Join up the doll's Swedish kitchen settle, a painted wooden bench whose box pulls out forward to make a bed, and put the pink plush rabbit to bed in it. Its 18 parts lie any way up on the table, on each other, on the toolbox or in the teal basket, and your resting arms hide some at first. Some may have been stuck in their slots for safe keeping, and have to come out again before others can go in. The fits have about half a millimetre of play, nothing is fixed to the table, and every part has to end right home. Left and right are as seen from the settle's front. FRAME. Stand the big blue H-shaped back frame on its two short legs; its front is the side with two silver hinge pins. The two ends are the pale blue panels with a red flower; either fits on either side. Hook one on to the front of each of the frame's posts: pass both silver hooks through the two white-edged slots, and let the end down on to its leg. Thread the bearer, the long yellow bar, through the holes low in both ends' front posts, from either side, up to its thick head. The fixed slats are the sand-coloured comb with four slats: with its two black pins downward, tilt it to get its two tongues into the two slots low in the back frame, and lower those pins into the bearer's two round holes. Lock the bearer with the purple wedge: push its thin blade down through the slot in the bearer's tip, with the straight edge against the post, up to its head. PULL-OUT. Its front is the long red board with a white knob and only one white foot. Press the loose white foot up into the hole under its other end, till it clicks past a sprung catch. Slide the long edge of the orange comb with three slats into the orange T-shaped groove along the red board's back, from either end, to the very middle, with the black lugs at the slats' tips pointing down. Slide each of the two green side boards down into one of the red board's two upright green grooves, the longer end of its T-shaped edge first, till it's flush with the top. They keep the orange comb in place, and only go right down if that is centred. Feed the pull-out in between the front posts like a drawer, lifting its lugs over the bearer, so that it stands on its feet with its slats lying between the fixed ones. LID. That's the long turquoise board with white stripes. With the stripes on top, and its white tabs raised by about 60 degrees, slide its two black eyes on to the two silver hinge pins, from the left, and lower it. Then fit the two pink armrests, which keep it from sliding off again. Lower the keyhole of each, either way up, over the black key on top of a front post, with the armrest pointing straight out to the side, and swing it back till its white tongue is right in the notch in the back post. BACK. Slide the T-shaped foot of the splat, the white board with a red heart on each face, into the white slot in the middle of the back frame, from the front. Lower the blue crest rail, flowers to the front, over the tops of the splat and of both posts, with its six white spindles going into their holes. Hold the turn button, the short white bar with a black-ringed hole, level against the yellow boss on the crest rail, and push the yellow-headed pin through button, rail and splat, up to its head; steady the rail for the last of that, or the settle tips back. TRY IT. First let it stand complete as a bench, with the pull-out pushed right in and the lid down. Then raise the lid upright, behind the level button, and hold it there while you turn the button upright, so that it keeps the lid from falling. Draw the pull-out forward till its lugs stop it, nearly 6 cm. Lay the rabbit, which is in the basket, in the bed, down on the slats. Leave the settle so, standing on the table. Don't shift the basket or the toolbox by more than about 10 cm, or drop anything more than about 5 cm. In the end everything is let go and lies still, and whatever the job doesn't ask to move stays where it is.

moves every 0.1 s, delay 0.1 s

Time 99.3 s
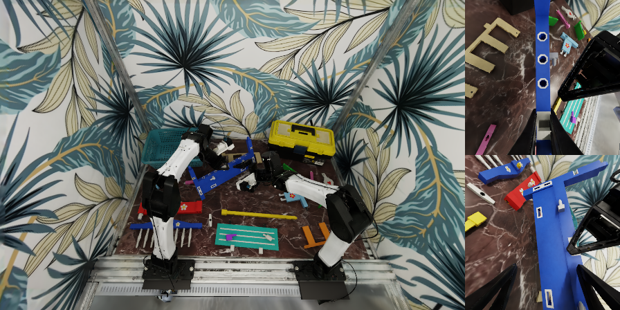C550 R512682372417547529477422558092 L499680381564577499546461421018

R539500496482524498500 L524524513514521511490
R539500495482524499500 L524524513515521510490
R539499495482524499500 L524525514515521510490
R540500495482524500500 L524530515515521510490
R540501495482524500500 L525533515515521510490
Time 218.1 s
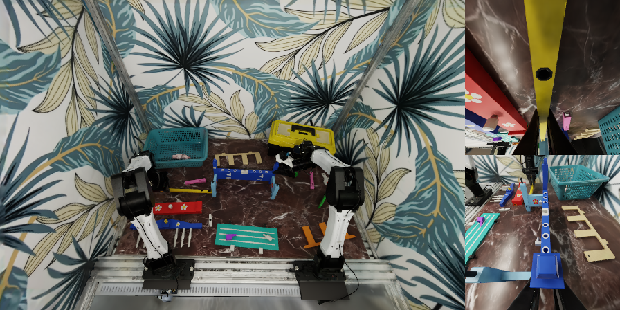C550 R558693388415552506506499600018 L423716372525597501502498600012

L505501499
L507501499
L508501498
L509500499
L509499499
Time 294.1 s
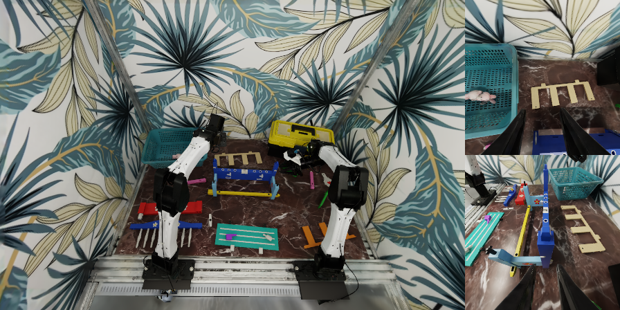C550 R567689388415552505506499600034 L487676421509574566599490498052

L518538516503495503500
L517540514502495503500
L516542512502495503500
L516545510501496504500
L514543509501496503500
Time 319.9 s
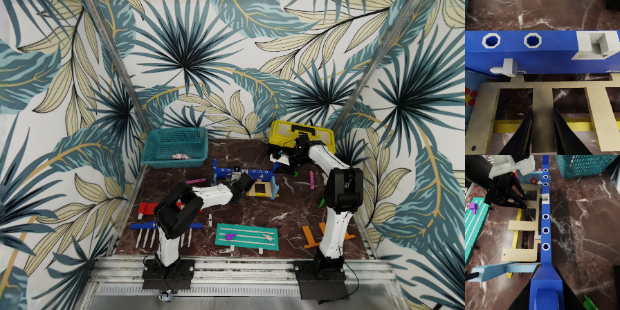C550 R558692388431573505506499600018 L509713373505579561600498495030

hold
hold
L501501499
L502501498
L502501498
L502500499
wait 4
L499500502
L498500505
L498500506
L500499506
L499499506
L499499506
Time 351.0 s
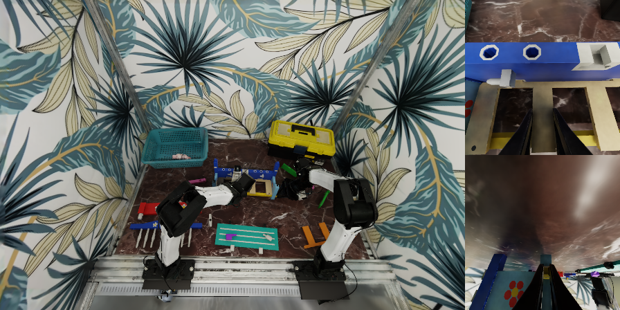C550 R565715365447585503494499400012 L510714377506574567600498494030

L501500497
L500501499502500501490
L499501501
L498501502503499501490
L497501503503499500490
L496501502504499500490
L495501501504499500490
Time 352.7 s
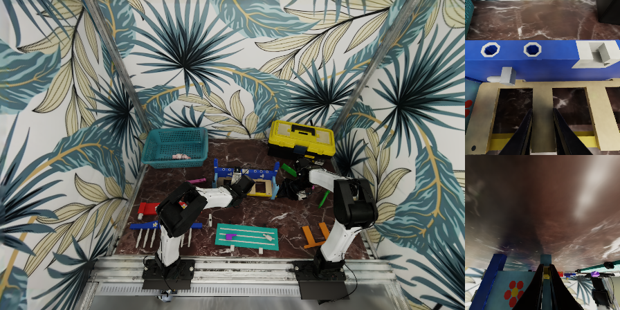C550 R565715365447585503494499400012 L510714377506572569600498493030

L499505499
L499505499
L499505499
L499505499
R500501498 L499502496501499500490
R499501496 L498500494
R499501496 L498500494
R499501495499499500490 L497500491500498500490
R499501494499498500490 L496500489
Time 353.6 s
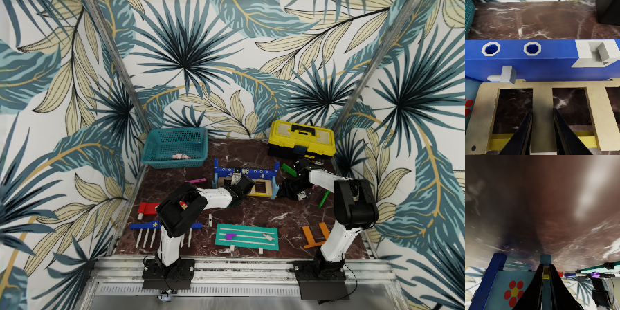C550 R565715365447585503494500400012 L510714377506571570600498493030

R499501493 L495501488
R498501492 L493500487499496500490
R498501490498497500490 L493500485498496499490
R498501490498497500490 L493500485498496499490
R498501490497498500490 L493501486498497500490
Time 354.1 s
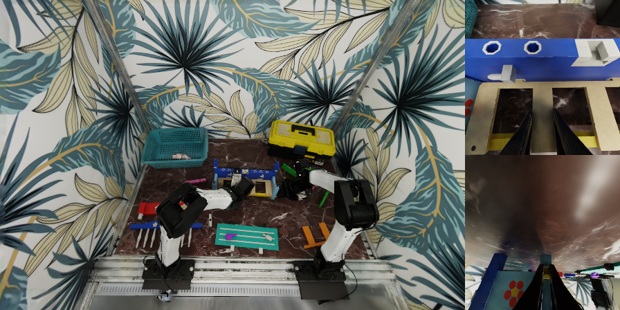C550 R565715365447585504495502400012 L510714376505570571600498494030

R498501491497498500490 L494501488497497500490
R498501491497499500490 L494501489497498500490
R499501491497499499490 L495501489497498500490
R499501491497499500490 L495501490497498500490
R499501491497499500490 L495500490497498500490
R499501491497499500490 L495501490497498500490
R499501491497499500490 L495501490497498500490
R498501491497499500490 L494501490497498500490
R498501491497499499490 L495501490497498500490
R499501491497499499490 L495500490497498500490
R499501491497499500490 L495501489497498500490
R499501492497499500490 L494501490497498500490
R499501492497499499490 L495501490497498500490
R498499496498499501490 L497497495499498499490
R498497499500500501490 L500494499501499498490
R498495502501500502490 L502492502502499498490
R497494504502500502490 L504490504503500497490
R497493505502500503490 L504490504503500498490
R496493504502500503490 L504491504503500498490
R496494504502500503490 L504490504503500497490
R495494504502500503490 L504491504503500497490
R496493504502500503490 L504490504503500497490
R497495503502500502490 L503493503502500498490
R498497502501500501490 L501496502501500499490
R499499501 L500498500
R500501500500500500490 L499501499500500500490
R501501499 L498501499
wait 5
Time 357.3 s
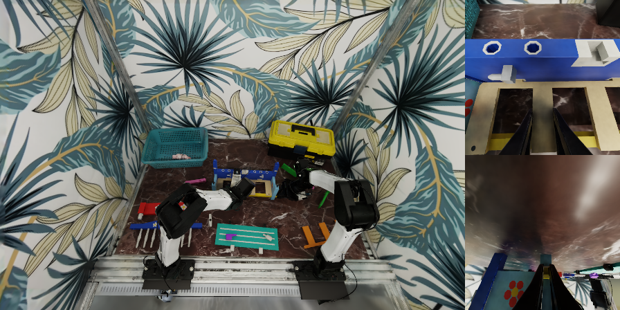C550 R565715364447585504496502400012 L509714376505570572600498495030

L499501499
L499501499
L499501499
hold
L500500500
L500500500500500500518
L500500500500500500518
L500500500500500500516
L503496502
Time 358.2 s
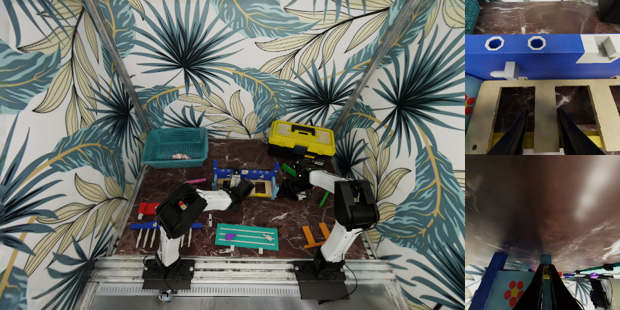C550 R565715364447585504496502400012 L508715375504570571600499495046

L505495503
L505495503
L505495503
L505495503
L505495503
L504496502
L502497501
hold
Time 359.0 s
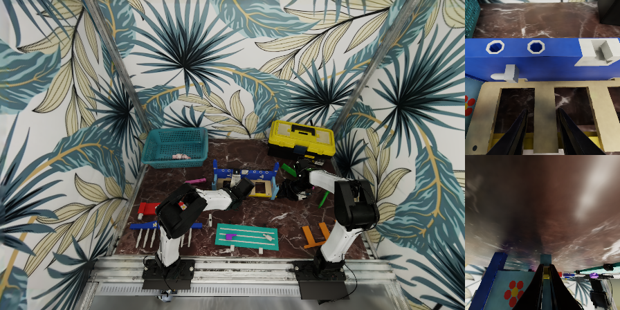C550 R565715364447585504496502400012 L509714376505570571600498495046

hold
hold
hold
hold
R499497502501500501490
R497494504502500502490
R497494504
R497494504
R498494504
R498494504
R499497502501500501490
R500500501500500500490
R501502500
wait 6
R501501500500500499517
R501501500500500499517
R500501500500500499514
R499498502
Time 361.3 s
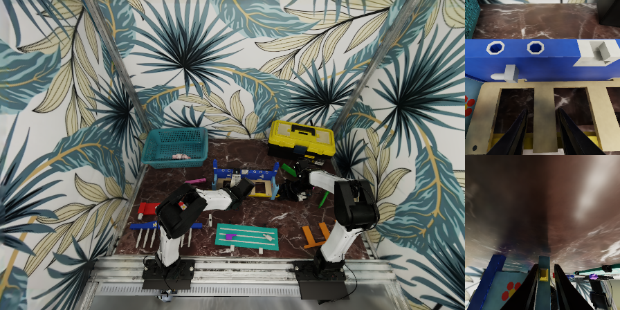C550 R566716363448585504496502400027 L509714376505570572600498495046

R499497503
R498497503
R498497503
R499497503
R499497503
R499498503
R499498503
R499498502
R499498502
hold
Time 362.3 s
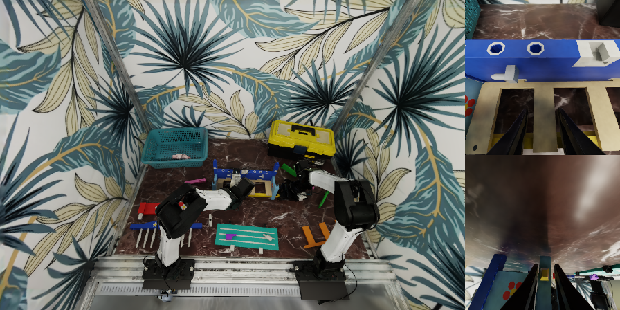C550 R566715364448585504496502400027 L509714376505570572600498495046

hold
hold
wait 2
R504492499 L501495492
R509483498499500501500 L502488485
R513476498 L501483478
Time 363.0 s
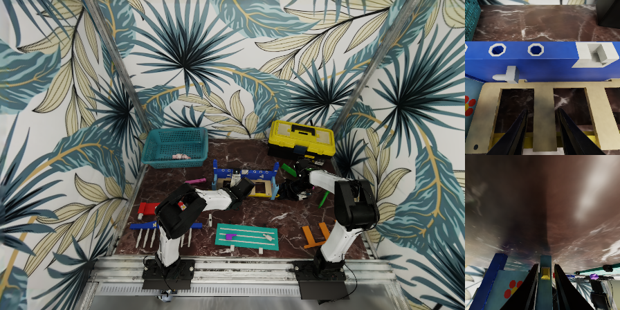C550 R566715364448585504496502400027 L509713375506569572600497495046

R516471497 L498483475
R510477495 L493488474496504507500
R504485494 L490493474492509513500
R500493494 L489497473489513517500
R499495495 L492500470487516519500
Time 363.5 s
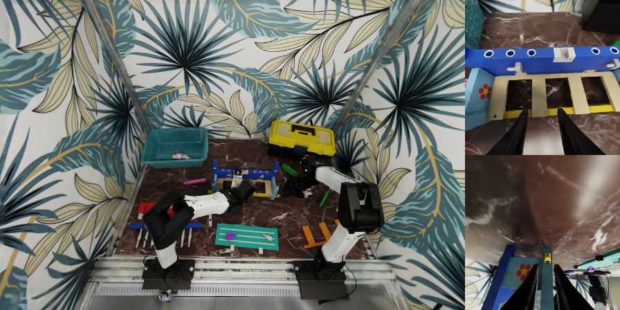C550 R570708364448585504495502400027 L510704368508570571599498490046

R499495498 L496500470486519519500
R500495499 L498498470486520518500
R500495499 L497498470486520518500
R500496500 L497499469486521518500
R500497500 L497501469485521517500
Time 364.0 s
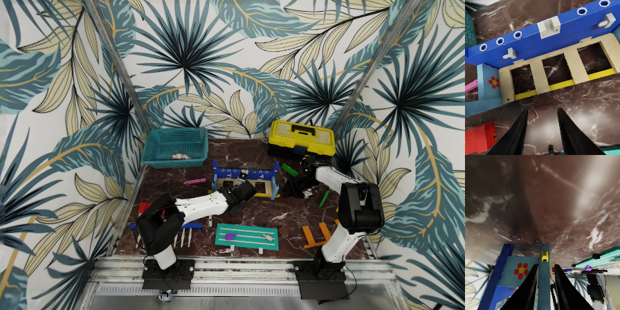C550 R570707364447585503496501400027 L508702358507580559594515469046

L496501468485521517500
L496502468485521516500
L496501468485521516500
L496502468485521515500
L496502468484521515500
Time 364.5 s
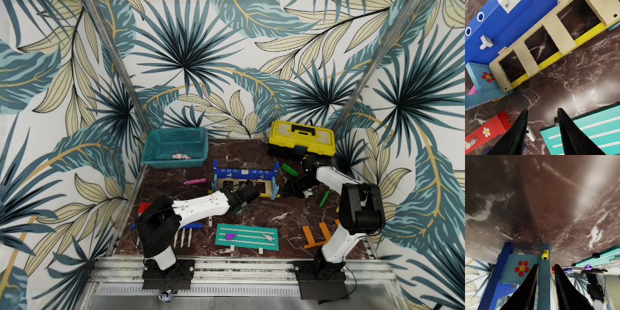C550 R570707364447585504496502400027 L507702348504589545580524445046

L495503467484521515500
L495503467484522515500
L494505466483522515500
L493506466483522515500
L493508466482521515500
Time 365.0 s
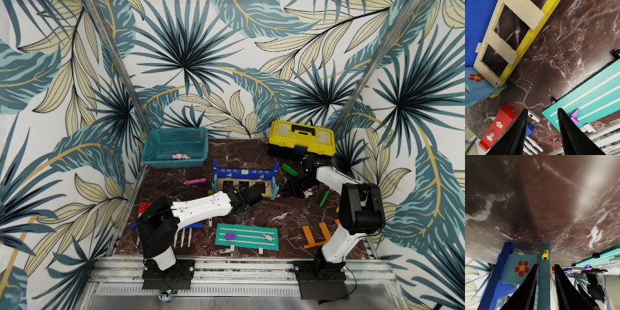C550 R570707364447585504496502400027 L506701338500595531560524424046

L493511465482521516500
L493513464481521516500
L492514464481521515500
L491514465481520514500
L492514469482518513500
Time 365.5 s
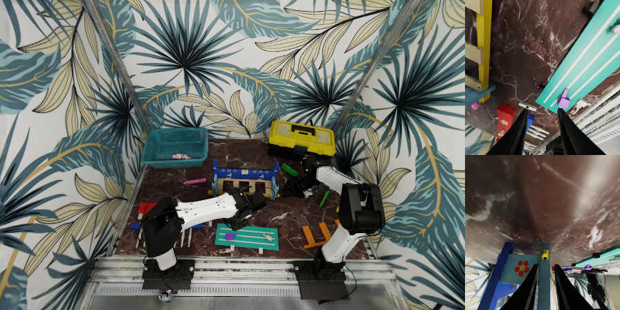C550 R570707364447585504496502400027 L505702328493598516537518409046

L493513473484515512500
L494512476486513510500
L493510479488511509500
L494509481489509508500
L493510482489508508500
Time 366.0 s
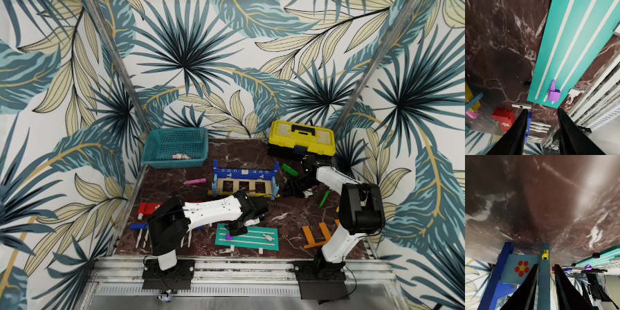C550 R570707364447585504496502400027 L504705321487599506520509402046

L493510483489507508500
L493510483490507508500
L493509484491506508500
L494508486492505508500
L493506489493503507500
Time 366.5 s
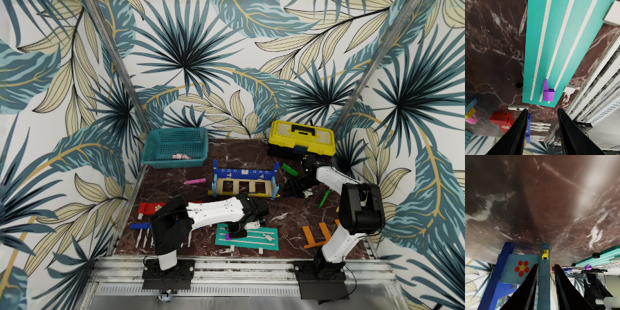C550 R570707364447585504496502400027 L504707318485599502513504401046

L493505490494502506500
L494504491494501506500
L494504491494501506500
L495504493495501505500
L496502495497501503500
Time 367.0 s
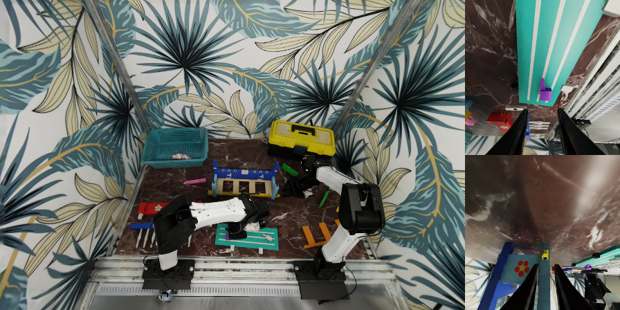C550 R570707364447585504496502400027 L503708317481598498512501401046

L497500497
hold
hold
hold
hold
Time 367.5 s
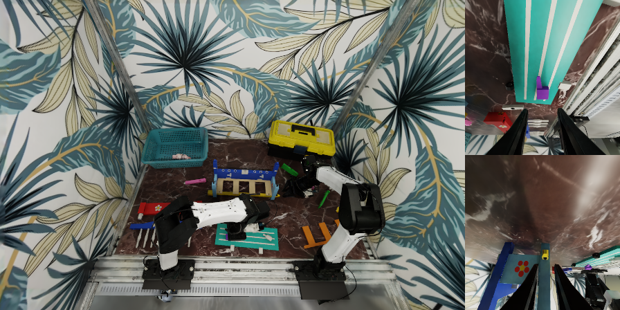C550 R570707364447585504496502400027 L502708316479598496511499401046

L499510501
L497517501500501500500
L495523501500502500500
L495520501
L498517502
L500515503
L498516503
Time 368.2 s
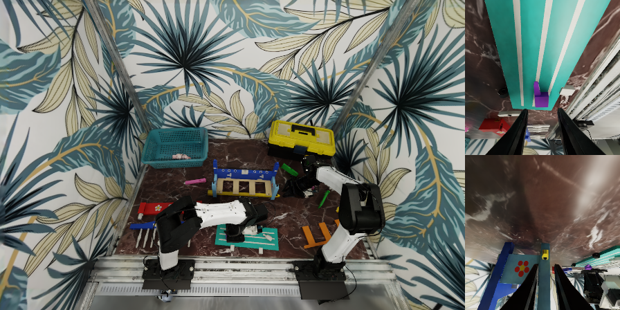C550 R570707364447585504496502400027 L501713315478598496508498400046

L497516502
L497515502
L498512502
L497512502
L497512502
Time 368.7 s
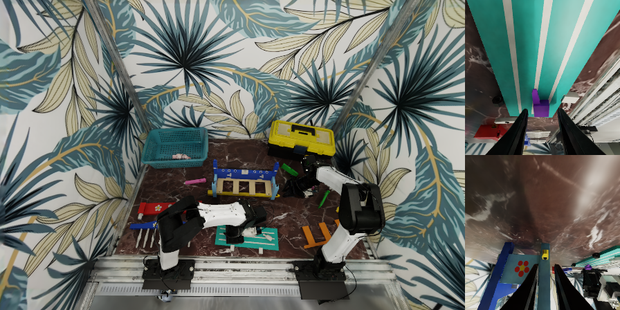C550 R570707364447585504496502400027 L501717315479598496508498400046

L496511502
L497508502
L497506503
L497505503
L497505502
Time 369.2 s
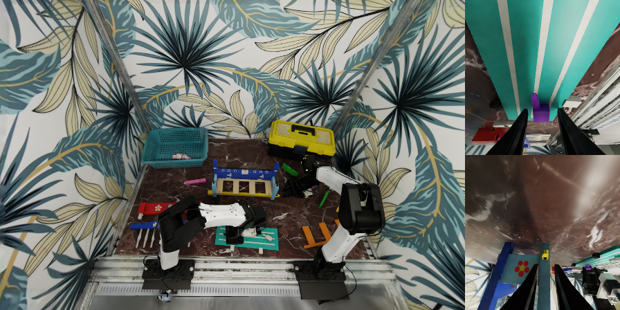C550 R570707364447585504496502400027 L501719315479598496508498400046

L496505502
L497505502
L498503502
L499501502
hold
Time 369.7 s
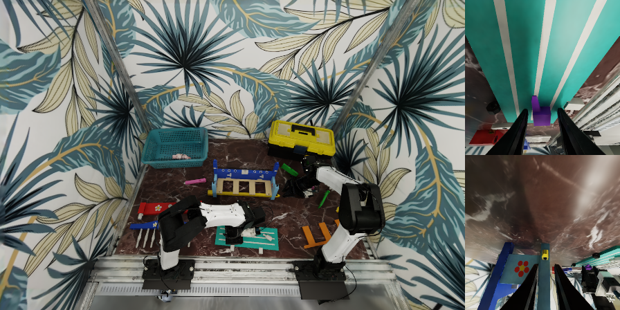C550 R570707364447585504496502400027 L500720315479598496508498400046

hold
L499500501501500500460
L500500500501500500460
L500499500500500500476
L500499500500500500479
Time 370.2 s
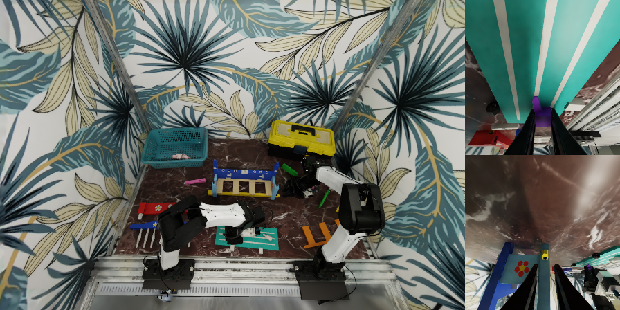C550 R570707364447585504496502400027 L500720315479598496508498400023

L500499500500500500479
L500499500500500500479
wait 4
R497486499504497500517 L500493500
R494471498507494499517 L500488500
R491458497509491499510 L500482500
R493467498507492499500 L502483501
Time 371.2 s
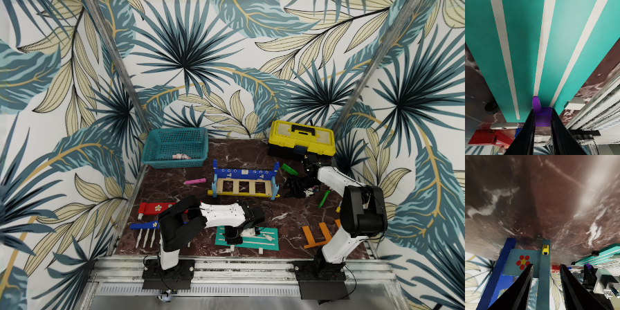C550 R570702363447585506497506400043 L499720315478597496508497400023

R491466498508490499500 L503479501
R491465496508489498500 L502476501
R489459496509488498500 L502474501
R488452498513486498500 L503474507500495495490
R488452496513485497500 L502475512498490493490
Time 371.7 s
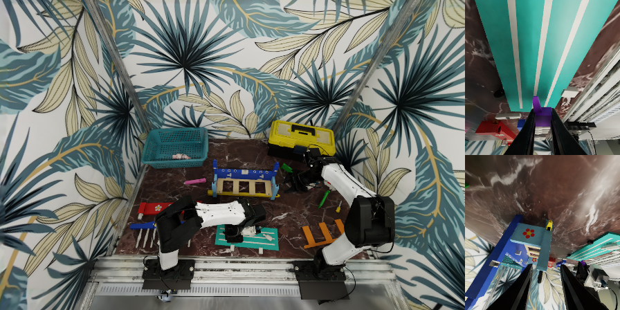C550 R567688363447584511508518402044 L499714315478597496509498400023

R490460495512486497500 L501477514497488492490
R489460495513485497500 L503476516495485490490
R488459495514484496500 L505474515494483488490
R490466496512487497500 L506477511495486489490
R489465497514485497500 L507475512495485487490
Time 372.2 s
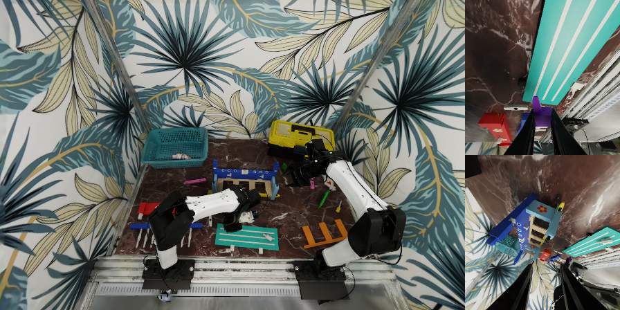C550 R562672362447583516524533409044 L498708323487599490525494403023

R488465496516484496500 L508473513494484486490
R485461497519482496500 L509470518494481484490
R484459497521481496500 L509467522494479483490
R485462497522481496500 L509467521494479482490
R485466498522481496500 L510466520493480481490
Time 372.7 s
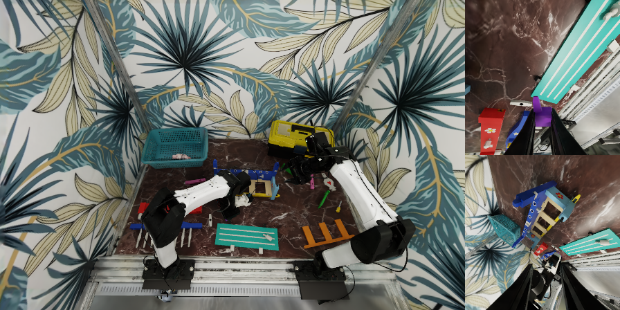C550 R558659360447582522542548423044 L499701332503599483545483412023

R484471498522481496500 L510466520494480481490
R484472500523481496500 L511464521494480480490
R483473501524481496500 L511463521495480480490
R483472504526482496500 L512462523495480479490
R482473505527482497500 L512461524496480479490
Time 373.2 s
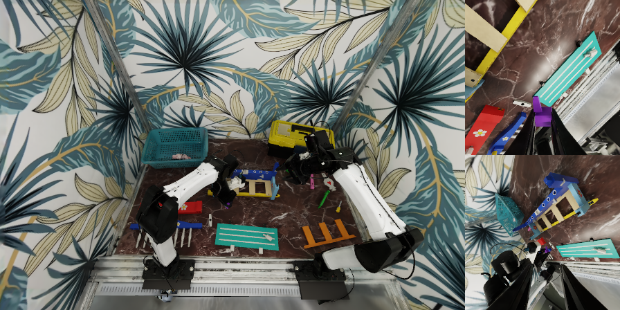C550 R552651357445579527559560446044 L499692342526595481563468429023

R482473505528482497500 L512460525497480478490
R481476505528482497500 L512460526497481478490
R481480505527483497500 L513459527498481477490
R481484505527483497500 L514465520500487481490
R481485506527483497500 L514474511501493486490
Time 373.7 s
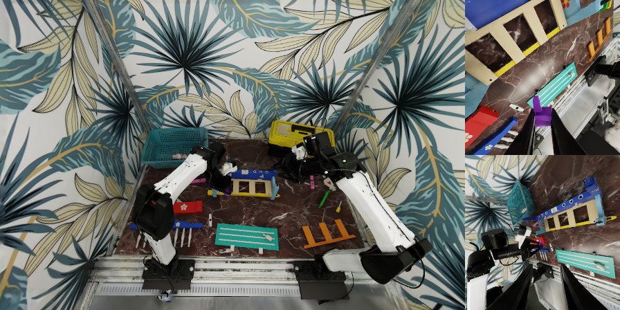C550 R546644355441573536570568477044 L499683352547587485572452450023

R480483506528483497500 L513479505502498490490
R479482506529484497500 L511481504503499491490
R479481505529484498500 L511482504504500492490
R479481505529485498500 L510483503504500493490
R480481506530485498500 L508485503504500494490
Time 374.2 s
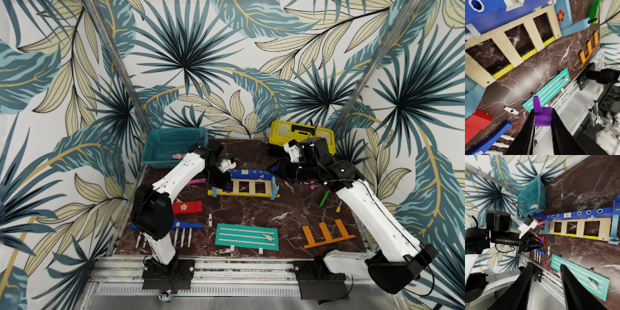C550 R540642353437565541574566510044 L501681353553583485571447454023

R479481505530485498500 L505488503503500496490
R479483505530485499500 L503494502
R478483505531486499500
R477485504531486500500 L500502500
R477485504532487500500 L499503500
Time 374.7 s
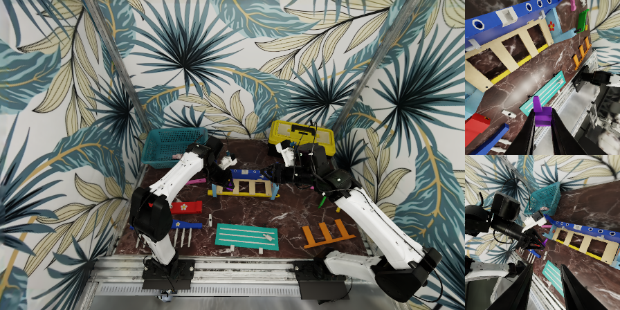C550 R535642351431556546572556541044 L502677354557581488569445453023

R477487504532487501500 L499503500
R477489504533488501500 L499502500
R477492504533488501500 L499503500
R477494503534488502500 L499503500
R477497503534489503500 L500502500
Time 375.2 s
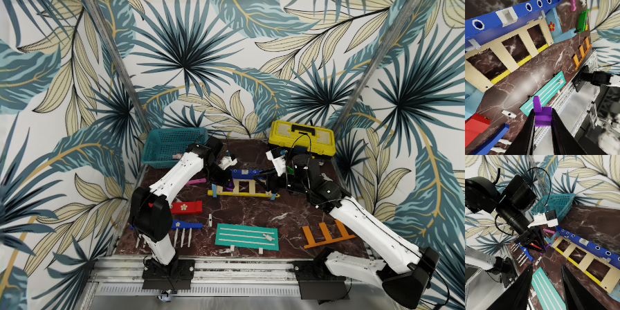C550 R528647350425546548565537566044 L502677354557581488569445453023

R476500502535489504500 L500502500
R476505502535490505500 L500502500
R476507502536490506500 L499502500
R477509502535492506500 L499502500
R477509503533493507500 L499502500
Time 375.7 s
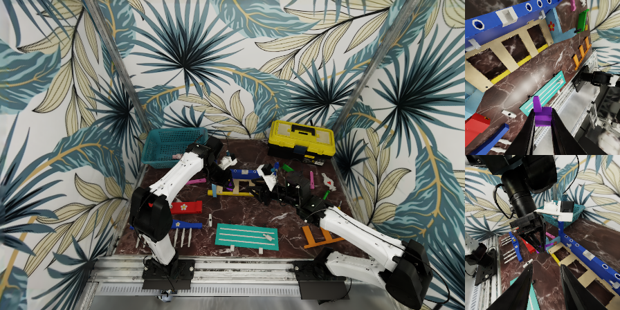C550 R522661348419533549555513582044 L502677354557581488569445453023

R480506504530494507500 L500502500
R483500504526495508500 L500502500
R485493504523496508500 L499502500
R487491502520497508500 L499502500
R489492501517497507500 L499502500
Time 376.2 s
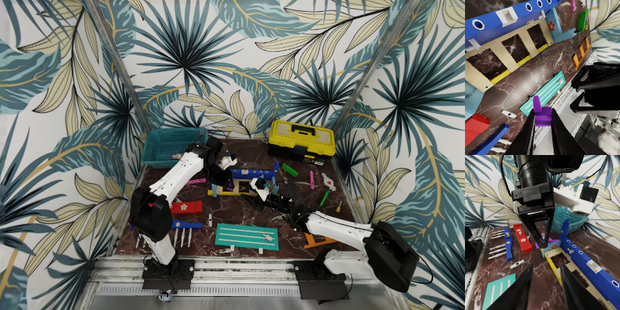C550 R518672348416521549549494587044 L502677354557581488569445453023

R490494500514498506500 L500502500
R491494500512498505500 L500502500
R492494499511498505500 L499502500
R493496500510498504500
R493498499509498504500
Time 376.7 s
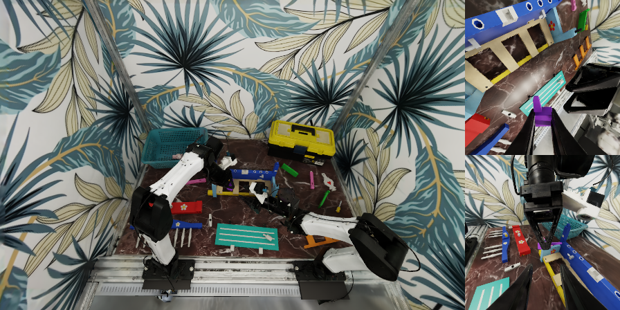C550 R516675348414514549547486587044 L502677354557581488569445453023

R493499499508498504500
R494497499507499504500
R494494498506499503500
R494492498505499503500
R495493499504499503500
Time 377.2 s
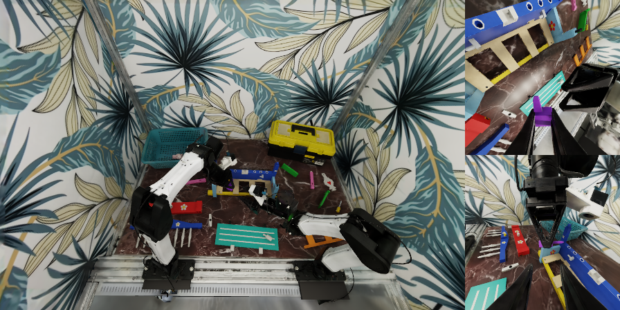C550 R515677348414511549547483587044 L502677354557581488569445453023

R496493499504499503500
R496494499504499502500
R496496499503499502500
R497498500
R498499501
